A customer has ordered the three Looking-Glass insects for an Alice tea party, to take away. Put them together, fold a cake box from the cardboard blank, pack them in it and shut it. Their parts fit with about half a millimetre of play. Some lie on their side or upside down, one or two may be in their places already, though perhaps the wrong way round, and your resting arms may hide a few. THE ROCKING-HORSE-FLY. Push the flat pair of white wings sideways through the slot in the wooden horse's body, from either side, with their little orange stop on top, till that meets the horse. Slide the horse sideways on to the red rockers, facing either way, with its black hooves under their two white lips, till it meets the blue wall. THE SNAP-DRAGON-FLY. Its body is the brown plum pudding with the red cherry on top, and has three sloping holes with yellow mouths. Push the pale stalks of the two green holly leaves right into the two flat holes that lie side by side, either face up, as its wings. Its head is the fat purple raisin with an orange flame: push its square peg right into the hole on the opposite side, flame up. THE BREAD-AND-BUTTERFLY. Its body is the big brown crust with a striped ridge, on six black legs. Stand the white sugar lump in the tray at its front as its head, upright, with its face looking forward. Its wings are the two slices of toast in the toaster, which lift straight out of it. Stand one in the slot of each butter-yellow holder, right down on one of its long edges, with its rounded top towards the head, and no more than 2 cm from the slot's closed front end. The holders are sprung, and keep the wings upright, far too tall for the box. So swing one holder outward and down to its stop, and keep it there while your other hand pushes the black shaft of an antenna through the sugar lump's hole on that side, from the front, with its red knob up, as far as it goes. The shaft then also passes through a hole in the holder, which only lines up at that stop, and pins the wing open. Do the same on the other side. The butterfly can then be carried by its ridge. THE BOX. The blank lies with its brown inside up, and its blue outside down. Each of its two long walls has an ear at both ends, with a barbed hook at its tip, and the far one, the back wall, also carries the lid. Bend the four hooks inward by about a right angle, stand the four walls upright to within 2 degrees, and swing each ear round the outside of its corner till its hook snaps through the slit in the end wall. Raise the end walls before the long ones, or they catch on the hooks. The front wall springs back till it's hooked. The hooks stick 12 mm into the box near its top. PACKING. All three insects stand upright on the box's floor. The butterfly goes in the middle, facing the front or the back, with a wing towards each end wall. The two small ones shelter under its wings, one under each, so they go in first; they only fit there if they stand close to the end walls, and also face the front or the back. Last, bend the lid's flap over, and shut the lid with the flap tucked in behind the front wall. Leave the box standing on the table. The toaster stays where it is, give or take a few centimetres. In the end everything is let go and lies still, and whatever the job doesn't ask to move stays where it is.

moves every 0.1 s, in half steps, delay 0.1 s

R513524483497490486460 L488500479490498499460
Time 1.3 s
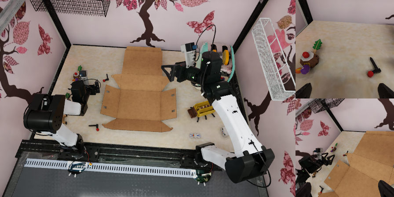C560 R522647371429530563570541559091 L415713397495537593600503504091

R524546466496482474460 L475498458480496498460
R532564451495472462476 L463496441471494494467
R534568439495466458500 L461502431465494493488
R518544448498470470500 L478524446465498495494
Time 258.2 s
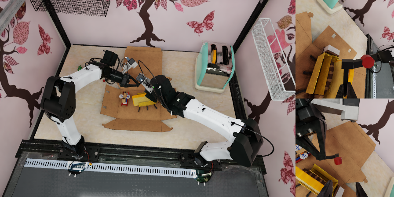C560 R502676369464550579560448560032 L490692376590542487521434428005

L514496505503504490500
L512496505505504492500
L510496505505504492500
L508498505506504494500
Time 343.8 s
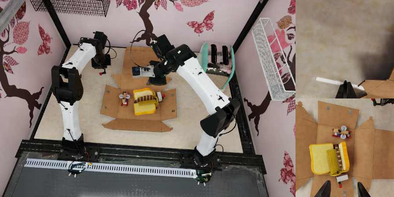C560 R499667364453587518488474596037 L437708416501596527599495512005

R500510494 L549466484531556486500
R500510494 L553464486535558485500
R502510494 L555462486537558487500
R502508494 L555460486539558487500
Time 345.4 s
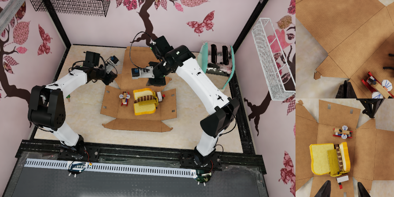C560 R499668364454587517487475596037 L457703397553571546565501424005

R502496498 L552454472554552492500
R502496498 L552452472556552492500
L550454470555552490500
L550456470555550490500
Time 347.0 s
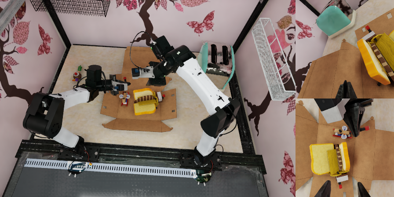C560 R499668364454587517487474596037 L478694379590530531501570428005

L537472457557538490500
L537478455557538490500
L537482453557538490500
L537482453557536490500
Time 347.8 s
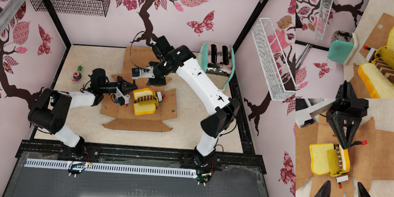C560 R499668364454587517487474596037 L488689370599512511492596472005

L528484452557532488500
L521488462543524489500
L517490465539522489500
L518492467537520489500
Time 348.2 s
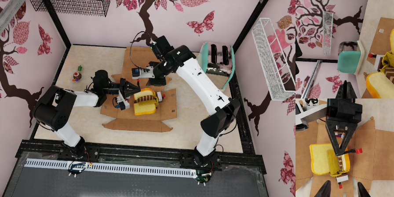C560 R499668364454587517487474596037 L492687366600506501494600495005

L517492465535520491500
L514494471528516494500
L510494475524516494500
L512494477523514492500
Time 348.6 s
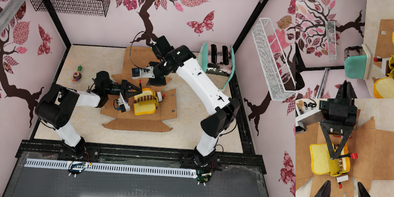C560 R499668364454587517487474596037 L494686363600503495498600509005

L514494475525516492500
L516492475527516492500
L512490479525514492500
L509490485520510495500
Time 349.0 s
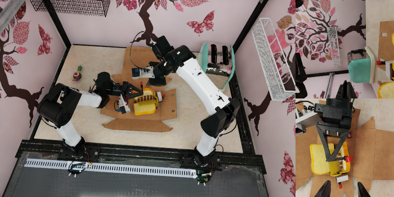C560 R499668364454587517487474596037 L495687360599501490501598518005

L507492489514508495500
L505494492510506497500
L505494492506506498500
L505496492506506498500
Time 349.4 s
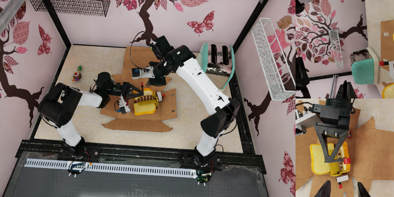C560 R499668364454587517487474596037 L496686360599501488502597523005

L505496492504506498500
L506496494504504498500
L506496494504504498500
L506496494504504498500
L506496494504504498500
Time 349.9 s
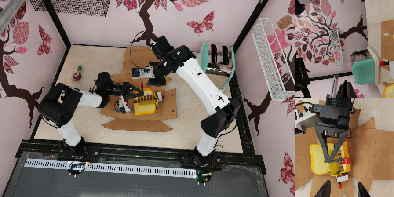C560 R499668364454587517487474596037 L496686360599500488503597524005

L506496494
L506496494
L506496494
L506496494
R492510507498498500500 L506496494
R487518509 L504498496
R483524513498496500500
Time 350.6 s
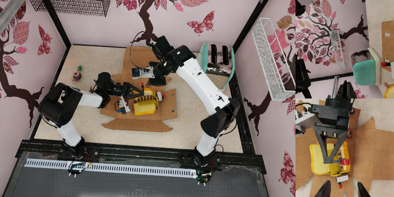C560 R499668364454587517487474596037 L496686359599500487503597525005

R483524513
R481524515498496500500
R479524516496494502500
R477524516496494502500
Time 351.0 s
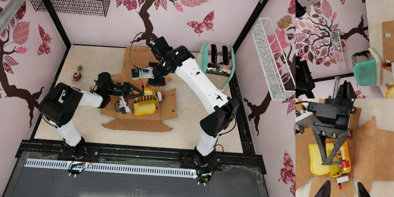C560 R499670364454588516486475596037 L496686359599500486504597525005

R475526516496494502500
R475524516498494504500
R477518514498494504500
R481514511498496504500
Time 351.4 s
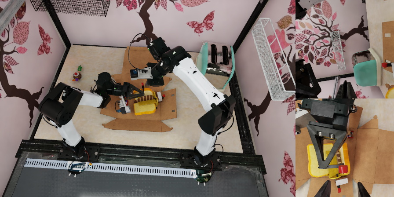C560 R497672366455588515484476596037 L496686359599500486504597526005

R483510509498496504500
R484508507
R484508507
R484508507
R484508505
R484508505
R484508505
R484508505
R486508505
R486508505
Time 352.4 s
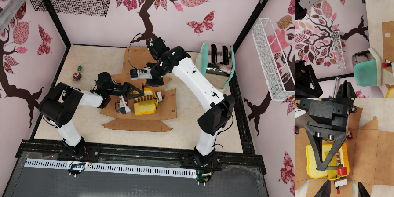C560 R497673366454588515484475595037 L496686359599500486504597526005

R486508505
R488508505
R488508505
R490508505
R490508505
R490506503
R490508503
R490508503
R490508503
R490508503
R490508503
R492506503
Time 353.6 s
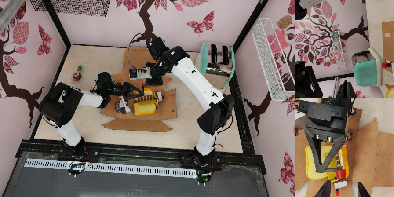C560 R496673367453587514483475595037 L496686359599500486504597525005

R494506502
R494504502
R494504502
R494504502
R494504502
R494504502
R496504502
hold
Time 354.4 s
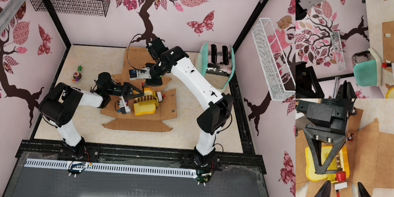C560 R496674367453587513483476596037 L496686359599500486504597525005

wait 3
R498504500
R496510500
R496512498500502500500
R494512498
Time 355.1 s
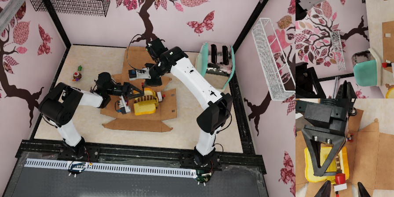C560 R495675367453587513483476596037 L496686359599500486504597525005

R494510498502504500500
R494506500504504502500
R498500500504506502500
R502492502504506502500
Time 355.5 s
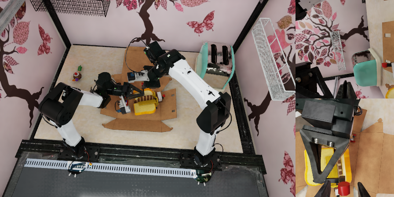C560 R493679366453588512481477596037 L496686359599500486504597525005

R504484504506506502500
R506482502504506502500
R506484502504506500500
R508484499504506500500
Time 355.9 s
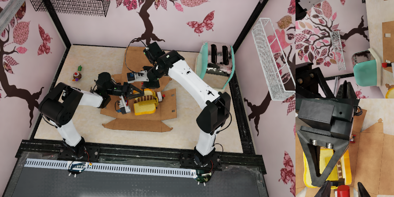C560 R493679367453587512482477596037 L496686359599500486504597525005

R508484499504506500500
R508484499504506500500
R508484499504504500500
R508484499504504500500
R508484499504504500500
R508484499504504500500
R508484499504504500500
R508478499506506500500
R510472499508506499500
R510474499506506502500
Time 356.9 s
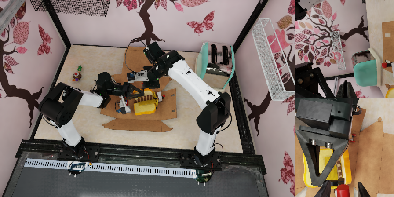C560 R493679367454588513483477596037 L496686359599500486504597525005

R508476499506504502500
R506486500502502502500
R502496500
R502496500
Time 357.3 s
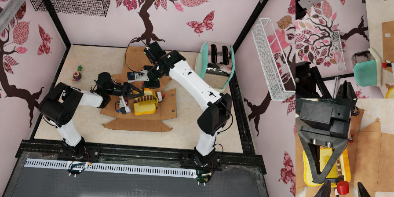C560 R493678367453587515484475596037 L496686359599500486504597525005

R502496500
R502496500
R502496500
R502496500
R502496500
R502496500
R502496500
R502496502
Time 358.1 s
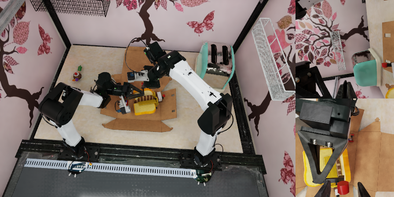C560 R494678366453587515484475596037 L496686359599500486504597525005

hold
hold
R502498502500500498495
R502498502500500498495
R502498502500500500490
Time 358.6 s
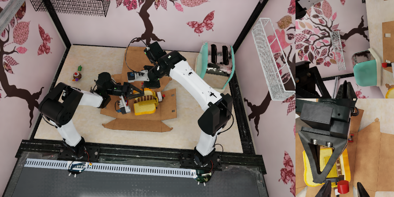C560 R494677366453587515484475596034 L496686359599500486504597525005

R502498502500500500490
R502498502500500498490
R502498502500500498490
R502498502500500500490
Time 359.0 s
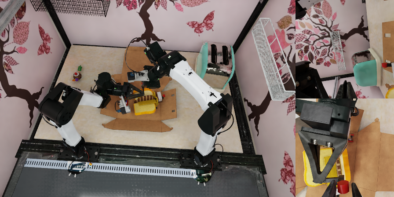C560 R494677366453587515484475596020 L496686359599500486504597525005

R502498502500500500491
R502500500500500498493
R502500500500500498494
R502500500500500498495
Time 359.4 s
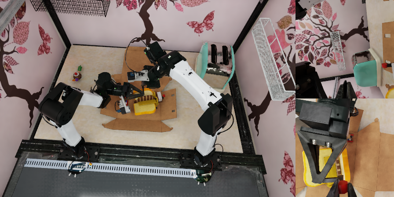C560 R494677367453587515485475596013 L496686359599500486504597525005

R502498500500500498495
R502500500500500498505
hold
hold
hold
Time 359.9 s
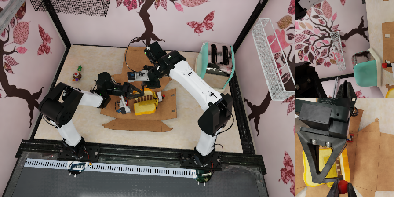C560 R494677367453587515485475596013 L496686359599500486504597525005

L500500500500500500526
L500500500500500500526
L500500500500500500516
hold
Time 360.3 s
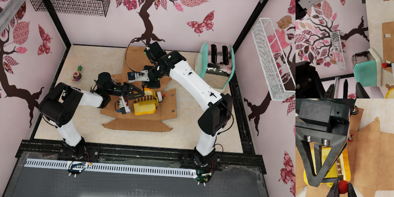C560 R494678366454587515485475596013 L496686359599500486504597525030

R498496502
R498496502
hold
hold
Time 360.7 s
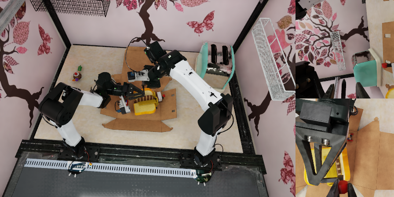C560 R494677367454587516485475596013 L496686359599500486504597525030

L480500502
L464500505
L456500505
L462500499
R498504500 L467498490
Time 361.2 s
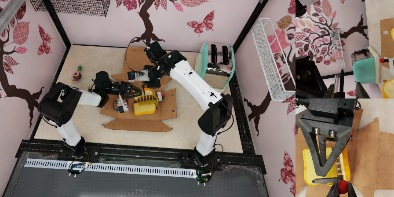C560 R494677367454587516485475596013 L493686361599500487503597525030

R498504500 L469496488
R498504500 L467494490
R498504500 L469492490
L471490488
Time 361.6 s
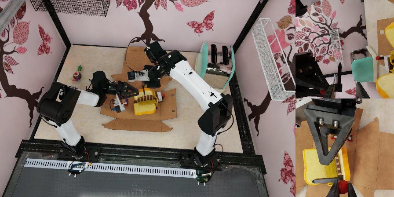C560 R494677367454587516485475596013 L489687362599500487503597524030

L471490488
R498504500 L471492488
L477492488
L483492487
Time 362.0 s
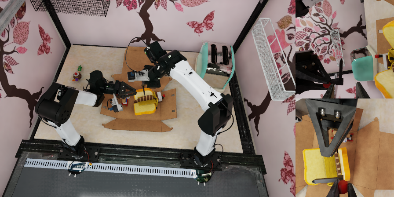C560 R494677367454587516485475596013 L486687362599500487503597524030

L487492487
L489492487
L489492489
L489494489
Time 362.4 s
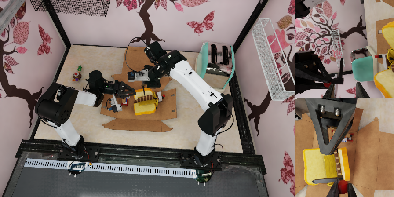C560 R494677367454587516485475595013 L486686362599500486504597524030

L489494489
L489494491
L489494491
L489494491
L489494491
L491494491
L493494490
L496494494
L496498496
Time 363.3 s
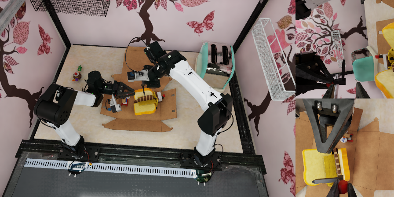C560 R494677367454587516485475595013 L485686361599500486504597525030

L498498496
L498498496
L498498496
L498498496
L498498496
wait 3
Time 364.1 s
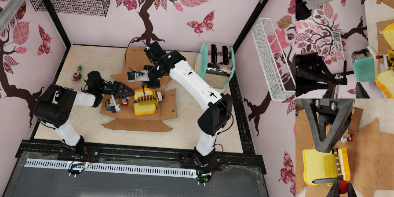C560 R494677367454587516485475596013 L485685360599499485504597525030

hold
R515498513496514502500 L498482476486494503495
R530498526494530502500 L499466454472488504495
R530498526494530502500 L501466456474486504490
R543500535494540504500 L511472463464486505490
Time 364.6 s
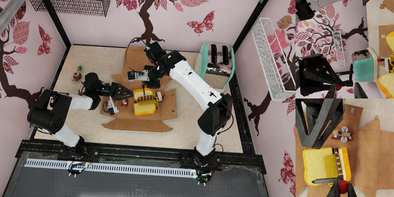C560 R495678367454588516489477597013 L483681355599499487504597522024

R551500542496550504500 L522490470450486508490
R564504545496558504500 L526498466439486511491
R568494549500562506500 L525492464437488513493
R570488547505564508500 L524498468435486513495
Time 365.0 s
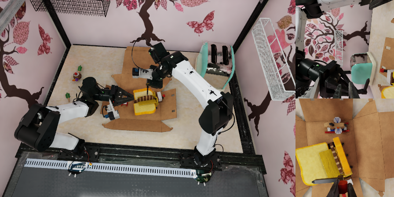C560 R501683372458589518509484598013 L485676347600499491502600505009

R570486547505564510500 L524508472433486515495
R570492545505564510500 L529524486431486519500
R572494545505564510500 L534534499433486521500
R571498541507566512500 L539540511436484523500
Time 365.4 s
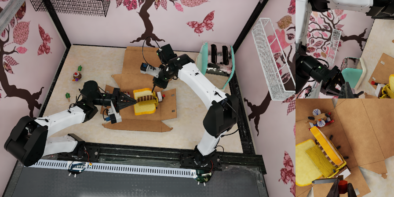C560 R510687376463589527536487592013 L488674341600502494497597478000

R573496541507566512500 L541534515439484521500
R573496539509566513500 L543530515443482520500
R573494541511566513500 L543530515443482520500
R575498536511564513500 L543530511445482520500
